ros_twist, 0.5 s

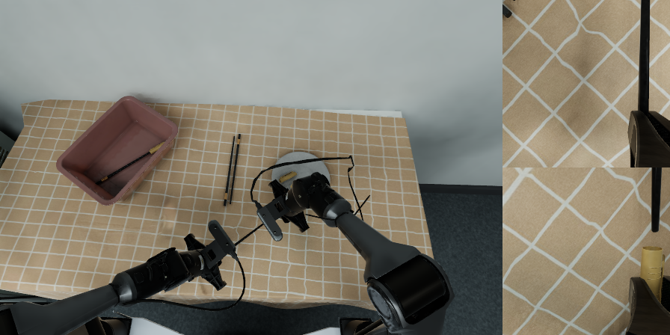R 299 -116 60, 7 19 -98, 81 56 17, 16. L 178 48 61, 22 -29 -93, -80 -60 0, 5. Camera 66 -38 874, 41 0 -91, 0 -100 0

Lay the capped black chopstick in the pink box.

right_twist: {linear: {x: -0.006, y: 0.006, z: 0.000}, angular: {x: 0.00, y: 0.00, z: 0.00}}
right_gripper: {position: 0.001}
left_twist: {linear: {x: -0.001, y: 0.001, z: -0.001}, angular: {x: 0.01, y: 0.00, z: 0.00}}
left_gripper: {position: 0.000}
